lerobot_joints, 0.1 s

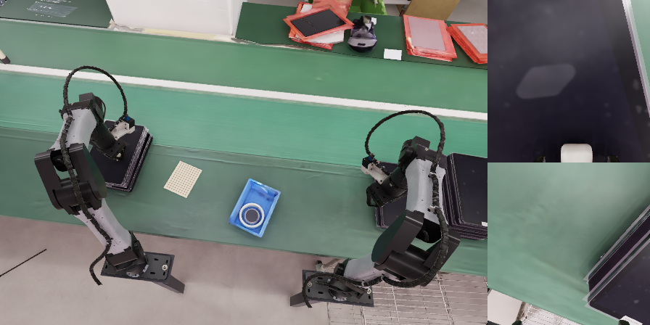R joints -22 90 74 -74 0 -51, 250 -410 135, 0 0 -100, 49 -87 0, 59. L joints 24 107 86 -65 1 49, 333 454 100, 7 1 -100, -43 -90 -4, 38. Camera -120 -15 931, 49 3 -87, 10 -99 2
{"right_j1.pos": -22.2, "right_j2.pos": 89.7, "right_j3.pos": 73.6, "right_j4.pos": -74.3, "right_j5.pos": -0.2, "right_j6.pos": -51.4, "right_grip.pos": 63, "left_j1.pos": 24.0, "left_j2.pos": 107.0, "left_j3.pos": 85.6, "left_j4.pos": -64.9, "left_j5.pos": 0.9, "left_j6.pos": 49.2, "left_grip.pos": 41}

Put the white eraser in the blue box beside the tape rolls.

{"right_j1.pos": -22.2, "right_j2.pos": 89.7, "right_j3.pos": 73.6, "right_j4.pos": -74.3, "right_j5.pos": -0.2, "right_j6.pos": -51.4, "right_grip.pos": 62, "left_j1.pos": 24.0, "left_j2.pos": 107.0, "left_j3.pos": 85.6, "left_j4.pos": -64.9, "left_j5.pos": 0.9, "left_j6.pos": 49.2, "left_grip.pos": 35}
